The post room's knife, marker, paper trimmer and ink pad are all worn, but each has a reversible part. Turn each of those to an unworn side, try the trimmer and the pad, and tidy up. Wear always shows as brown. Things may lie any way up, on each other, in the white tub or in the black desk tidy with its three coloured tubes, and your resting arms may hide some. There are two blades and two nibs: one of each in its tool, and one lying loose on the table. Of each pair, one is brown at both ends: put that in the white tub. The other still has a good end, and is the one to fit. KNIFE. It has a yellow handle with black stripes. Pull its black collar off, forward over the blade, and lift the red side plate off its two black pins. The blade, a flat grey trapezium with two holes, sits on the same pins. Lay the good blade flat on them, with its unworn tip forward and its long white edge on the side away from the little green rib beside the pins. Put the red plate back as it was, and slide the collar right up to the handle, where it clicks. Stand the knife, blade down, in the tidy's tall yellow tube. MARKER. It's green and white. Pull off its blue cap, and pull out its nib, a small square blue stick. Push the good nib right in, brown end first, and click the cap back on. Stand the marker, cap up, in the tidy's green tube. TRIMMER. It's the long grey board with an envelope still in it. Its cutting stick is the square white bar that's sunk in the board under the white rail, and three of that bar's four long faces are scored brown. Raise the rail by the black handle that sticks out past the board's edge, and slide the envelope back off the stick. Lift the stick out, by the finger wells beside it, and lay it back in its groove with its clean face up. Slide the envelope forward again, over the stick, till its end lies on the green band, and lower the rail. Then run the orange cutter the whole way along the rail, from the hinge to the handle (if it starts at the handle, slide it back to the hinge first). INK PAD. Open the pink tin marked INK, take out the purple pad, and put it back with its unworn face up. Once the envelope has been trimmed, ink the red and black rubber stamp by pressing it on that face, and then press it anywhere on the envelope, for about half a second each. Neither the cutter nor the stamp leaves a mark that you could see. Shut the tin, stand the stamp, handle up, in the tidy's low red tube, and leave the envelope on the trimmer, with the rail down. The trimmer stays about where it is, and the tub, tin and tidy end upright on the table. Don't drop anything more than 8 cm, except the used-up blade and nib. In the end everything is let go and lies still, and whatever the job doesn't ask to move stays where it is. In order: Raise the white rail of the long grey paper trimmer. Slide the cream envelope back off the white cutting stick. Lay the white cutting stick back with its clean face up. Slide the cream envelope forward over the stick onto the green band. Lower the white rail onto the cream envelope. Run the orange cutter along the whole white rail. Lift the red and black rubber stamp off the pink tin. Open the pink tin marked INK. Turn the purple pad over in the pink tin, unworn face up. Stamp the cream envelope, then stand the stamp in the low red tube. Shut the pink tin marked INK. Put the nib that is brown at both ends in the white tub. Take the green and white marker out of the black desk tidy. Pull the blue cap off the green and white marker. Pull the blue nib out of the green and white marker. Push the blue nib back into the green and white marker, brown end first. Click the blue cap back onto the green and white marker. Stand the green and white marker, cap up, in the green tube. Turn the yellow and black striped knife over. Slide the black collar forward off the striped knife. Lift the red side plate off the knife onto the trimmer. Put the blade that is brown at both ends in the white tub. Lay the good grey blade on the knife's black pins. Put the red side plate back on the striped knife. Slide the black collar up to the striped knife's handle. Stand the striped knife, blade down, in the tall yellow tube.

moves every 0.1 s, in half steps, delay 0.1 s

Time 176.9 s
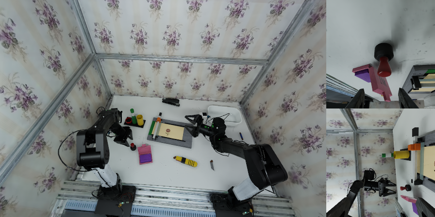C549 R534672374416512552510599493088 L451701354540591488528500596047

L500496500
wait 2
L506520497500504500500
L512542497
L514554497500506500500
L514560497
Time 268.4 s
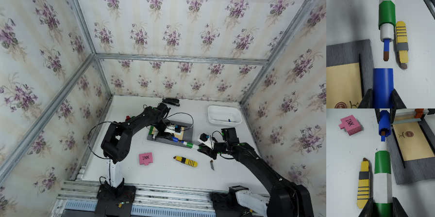C549 R552690340430565529538500592024 L516692356559578478464501407025

L493480493
L493480493
L493480493
L493480493
L495480492
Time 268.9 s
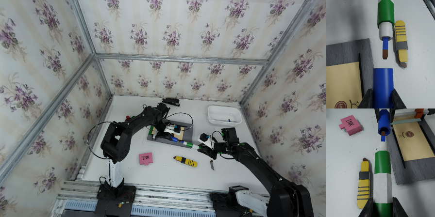C549 R552690340429565529538500592024 L515692356559578478463501407025

L497486494
L499494494
hold
hold
hold
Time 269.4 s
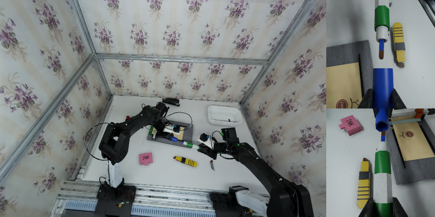C549 R552690340429565529538500592024 L515690355559577477462502407025

hold
hold
R524494502498504500490 L493530495
R549492503498508498490 L489558487
R562490502498510498490 L484580481
R552488495498504496490 L491574491
